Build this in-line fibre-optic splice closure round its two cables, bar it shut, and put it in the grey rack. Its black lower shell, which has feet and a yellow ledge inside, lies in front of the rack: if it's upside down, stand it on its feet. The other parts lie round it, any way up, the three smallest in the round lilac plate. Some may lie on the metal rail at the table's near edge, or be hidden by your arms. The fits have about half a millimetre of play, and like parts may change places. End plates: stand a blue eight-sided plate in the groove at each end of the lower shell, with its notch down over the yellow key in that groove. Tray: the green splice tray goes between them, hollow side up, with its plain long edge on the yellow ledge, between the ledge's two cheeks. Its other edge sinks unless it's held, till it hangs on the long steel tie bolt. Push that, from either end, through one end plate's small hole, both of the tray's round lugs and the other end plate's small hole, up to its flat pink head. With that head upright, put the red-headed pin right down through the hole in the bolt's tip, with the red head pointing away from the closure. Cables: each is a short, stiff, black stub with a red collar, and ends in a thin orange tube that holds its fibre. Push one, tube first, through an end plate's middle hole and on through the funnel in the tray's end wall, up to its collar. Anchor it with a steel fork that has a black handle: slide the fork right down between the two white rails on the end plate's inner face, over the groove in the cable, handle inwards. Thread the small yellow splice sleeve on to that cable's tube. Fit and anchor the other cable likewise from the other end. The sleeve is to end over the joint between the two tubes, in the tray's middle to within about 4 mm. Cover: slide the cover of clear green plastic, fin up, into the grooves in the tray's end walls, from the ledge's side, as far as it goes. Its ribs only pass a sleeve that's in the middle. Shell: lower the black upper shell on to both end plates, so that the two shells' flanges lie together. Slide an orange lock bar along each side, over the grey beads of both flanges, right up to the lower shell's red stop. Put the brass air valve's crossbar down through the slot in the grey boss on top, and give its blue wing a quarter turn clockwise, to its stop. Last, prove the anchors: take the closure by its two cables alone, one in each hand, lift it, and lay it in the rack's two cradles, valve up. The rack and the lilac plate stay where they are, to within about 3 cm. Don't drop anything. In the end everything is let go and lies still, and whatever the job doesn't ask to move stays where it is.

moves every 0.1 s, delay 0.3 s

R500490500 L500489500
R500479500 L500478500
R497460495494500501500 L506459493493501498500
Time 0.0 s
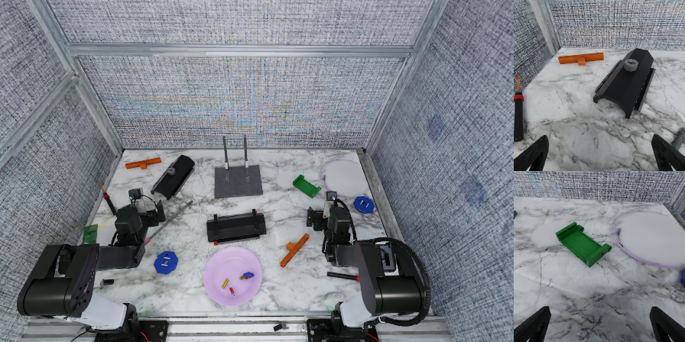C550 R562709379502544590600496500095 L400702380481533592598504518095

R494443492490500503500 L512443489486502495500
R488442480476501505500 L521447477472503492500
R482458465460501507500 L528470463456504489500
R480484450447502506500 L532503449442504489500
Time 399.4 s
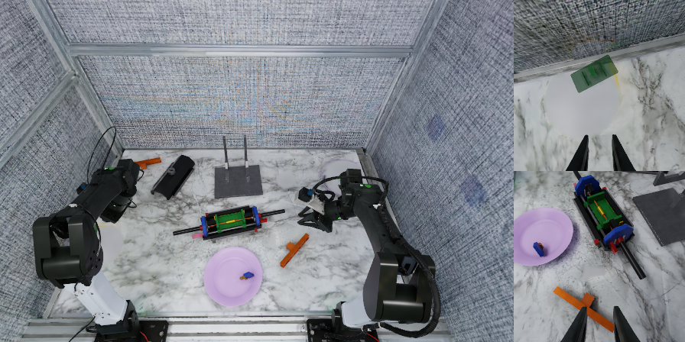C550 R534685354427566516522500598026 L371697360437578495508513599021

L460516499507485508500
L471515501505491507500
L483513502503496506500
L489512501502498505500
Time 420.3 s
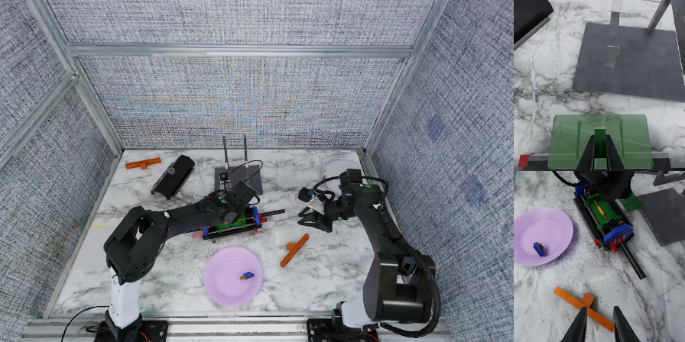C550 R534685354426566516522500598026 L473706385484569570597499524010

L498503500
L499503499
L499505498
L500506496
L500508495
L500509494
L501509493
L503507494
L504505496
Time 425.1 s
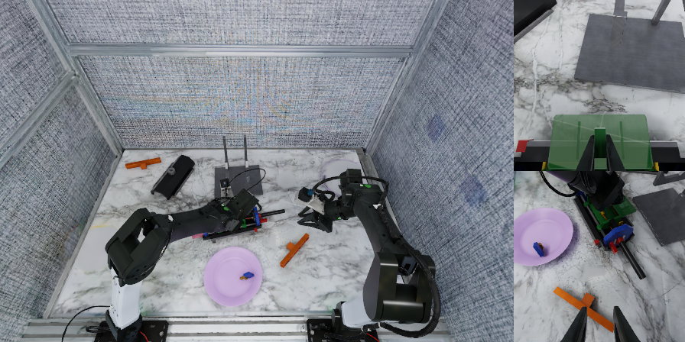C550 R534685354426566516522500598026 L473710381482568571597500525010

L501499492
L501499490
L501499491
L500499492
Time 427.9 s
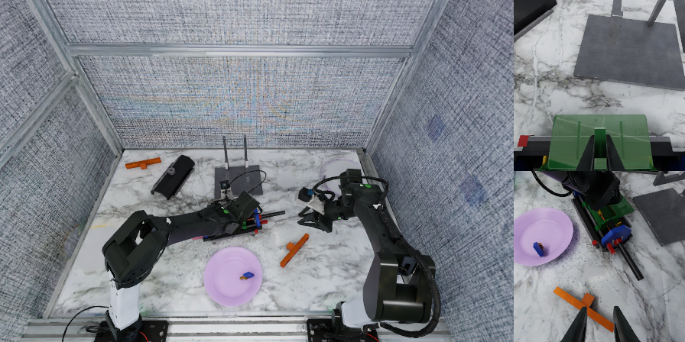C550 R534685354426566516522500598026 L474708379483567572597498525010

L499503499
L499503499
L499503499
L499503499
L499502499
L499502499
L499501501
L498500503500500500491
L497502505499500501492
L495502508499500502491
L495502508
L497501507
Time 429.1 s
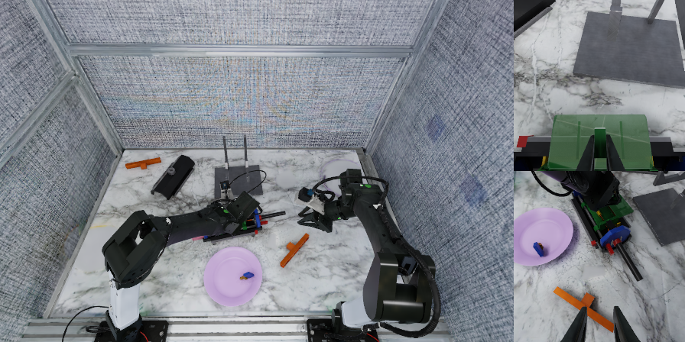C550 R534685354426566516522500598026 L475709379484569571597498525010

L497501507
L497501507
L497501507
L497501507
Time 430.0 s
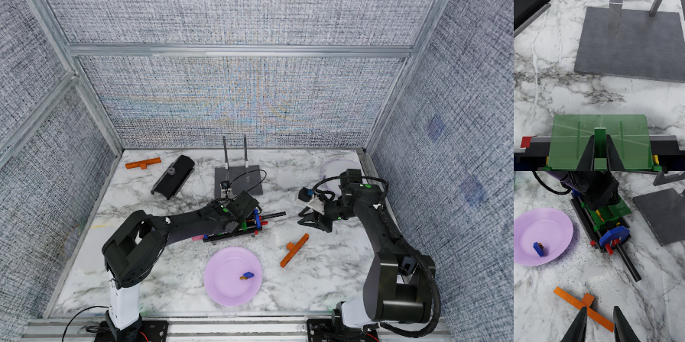C550 R534685354426566516522500598026 L474709378483570569597501523010

L502499505503499499491
L503499504503499498491
L502499505503499498491
L503499504503499498491
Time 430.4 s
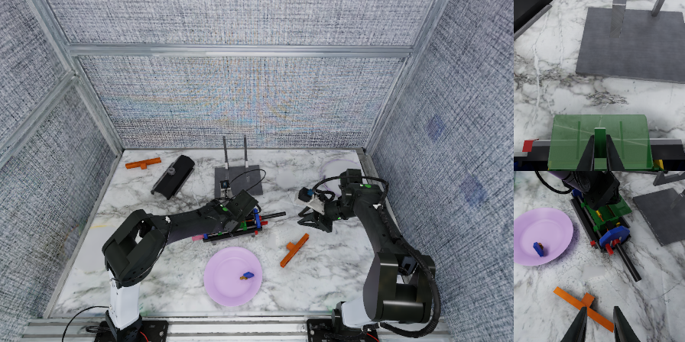C550 R534685354426566516522500598026 L473709379483571569597502522010

L503499504503499498491
L503499504503499498491
L503499504503499498491
L503499504503499498491
L503499504503499498491
L502499504503499498491
L501500502
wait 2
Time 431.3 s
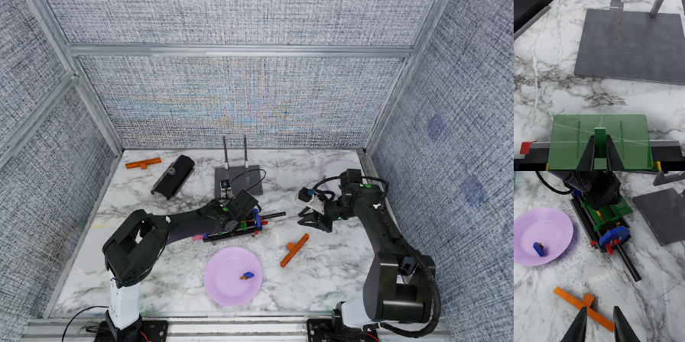C550 R534685354426566516522500598026 L474709380483570569597501522010

L498502499
L497502499
L497502499
L498502499
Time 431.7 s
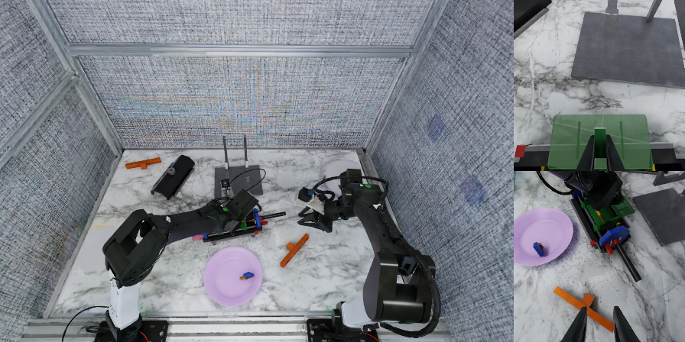C550 R534685354426566516522500598026 L475709380484569571597499522010

L498502499
L498502499
L498502499
L498502499
L498502499
L498501499
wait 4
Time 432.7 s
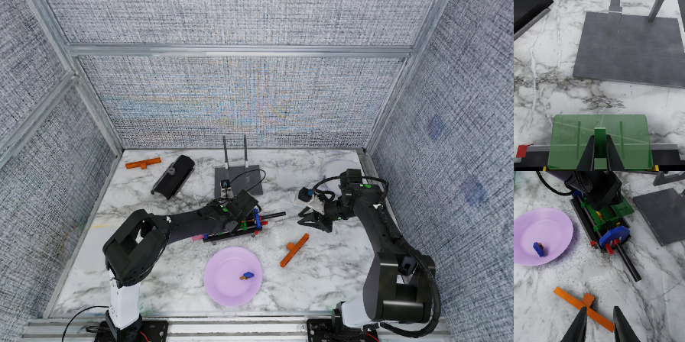C550 R534685354426566516522500598026 L474709380483569571597500523010

L500499499
hold
L501499498501499499491
L501499497
L501498498
L501498498
L501498498
L501498498
L501498498
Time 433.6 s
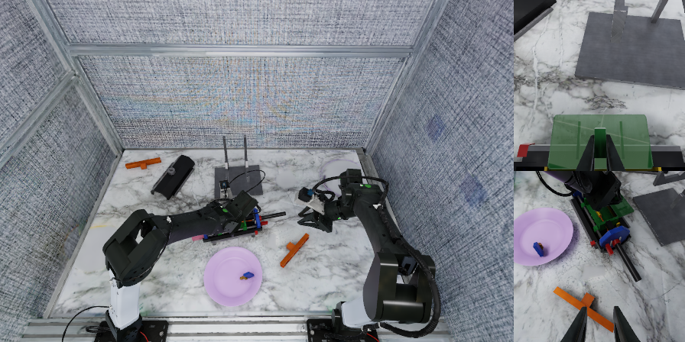C550 R534685354426566516522500598026 L473710380483568571597500524010

L501498498
L501498499
L501498499
hold
L501498499
hold
L501498499
L501498499
L502498498
L503498498499501500491
L503499498
L503498498
L503498498
L503498498
L503498498
L503498498
L503498498
L503498499
L503498500
L503498501
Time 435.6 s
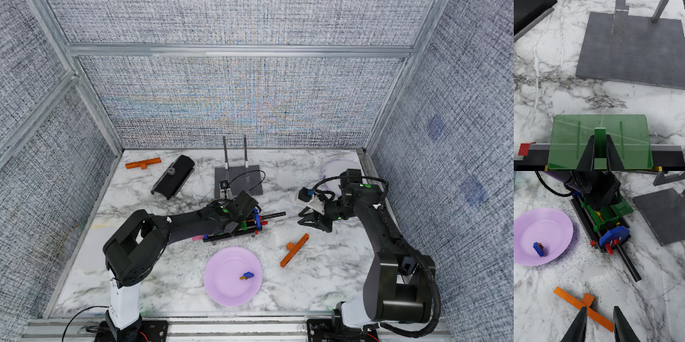C550 R534685354426566516522500598026 L473710380482568571597500525010

L502498502
L502498502
L502498502
L503498502
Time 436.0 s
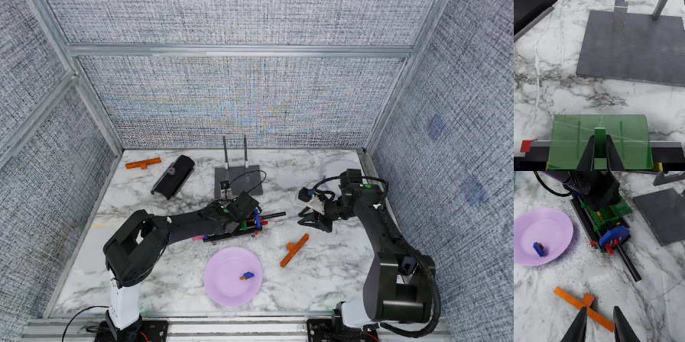C550 R534685354426566516522500598026 L473710379482569570597501524010

L503498501
L503498501
L503498501
L503498501
L503498501
L503499501
L502498501
L501498502
L501498502
L501498502
L501498502
L501498502
L501498502
L501498502
L500498502
L500499501
hold
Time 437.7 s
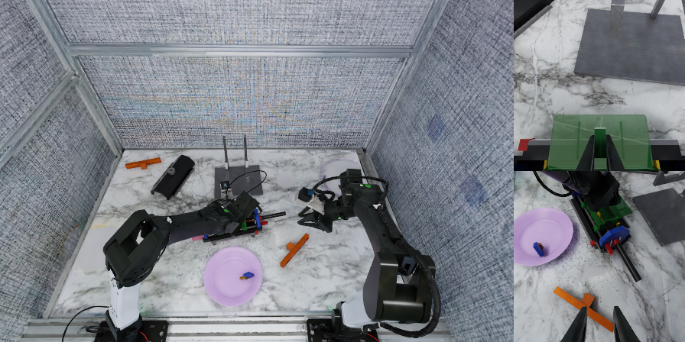C550 R534685354426566516522500598026 L474709379483569570597500524010

hold
L500499501
L500499501
L500499501
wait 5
L500499500
L500499498
L500499498
L499499498
L499500498
L499499498
L499499498
L499499498
L498499499
L498499499
L498500499
L498500499
L498500499
L498500499
L498500499
L498500499
L498499499
L498500499
L498500499
L498500499
L498500499
L498500499
L498499499
L498499499
hold
hold
hold
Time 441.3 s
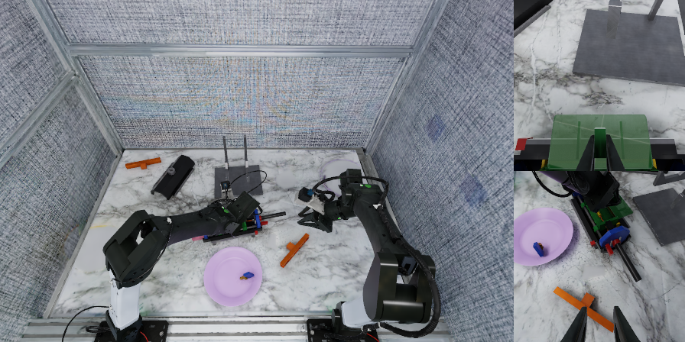C550 R534685354426566516522500598026 L474709379483569570597499524010

L499500498
L499500498
L500500497
L500501497
L499501497
L499501498
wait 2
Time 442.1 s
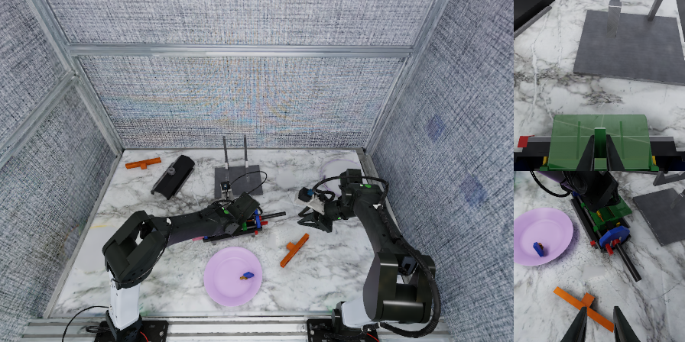C550 R534685354426566516522500598026 L475709378483569571597499524010

hold
hold
L500501499499500500491
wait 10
L501500497
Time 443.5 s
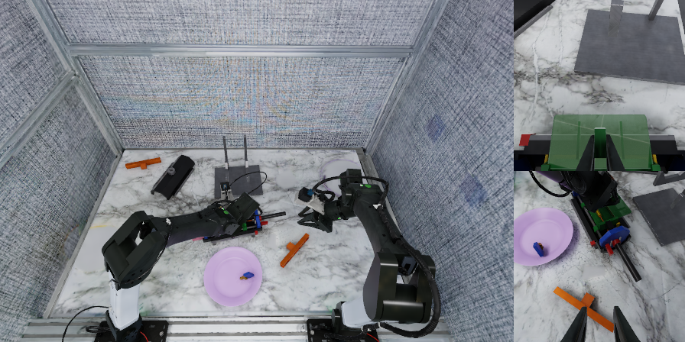C550 R534685354426566516522500598026 L474709378483569571597499524010

L502500494
L502500492
L502500492
L501500495
L499500497
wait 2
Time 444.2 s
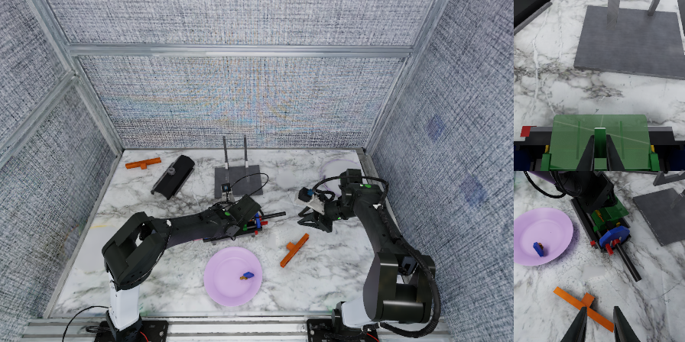C550 R534685354426566516522500598026 L475709376483570570597500524010

hold
hold
hold
hold
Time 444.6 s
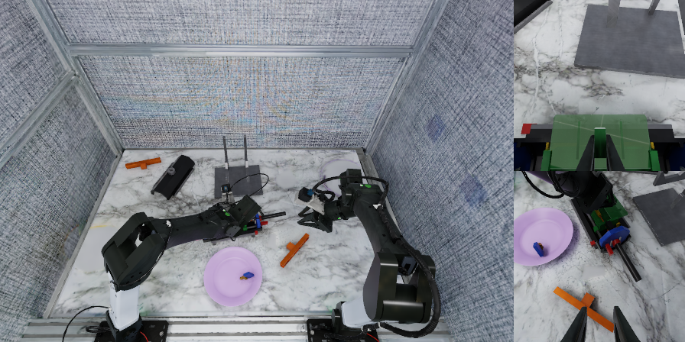C550 R534685354426566516522500598026 L475709375483570570597500524010

hold
hold
L501501497500501500509
L502502493499501501500
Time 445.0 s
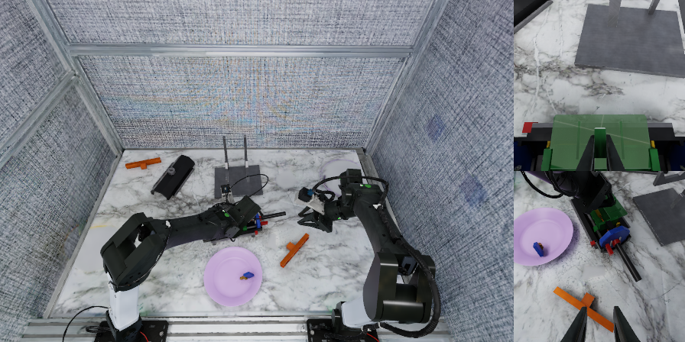C550 R534685354426566516522500598026 L475709375483570570597499524010

L503502490
L503502489
L502502489498500500500
L502502489
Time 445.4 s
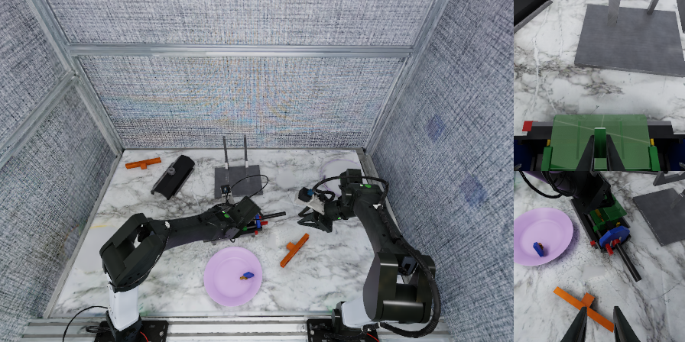C550 R534685354426566516522500598026 L475709374484569570597499523010

L502502488
L502501488
L502502488
L502501488498500500500
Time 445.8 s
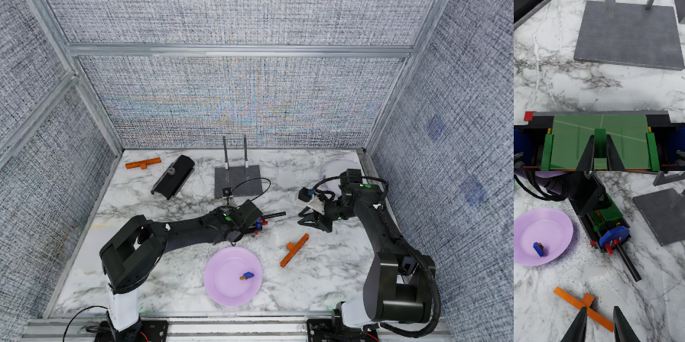C550 R534685354426566516522500598026 L476709371484570570597500523010

L502501489
L502501490
L501500494
L500500497
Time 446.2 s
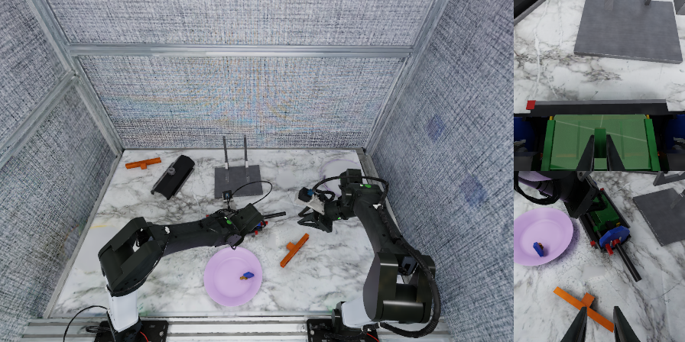C550 R534685354426566516522500598026 L477709368484570570597500523010

hold
hold
hold
L500500498
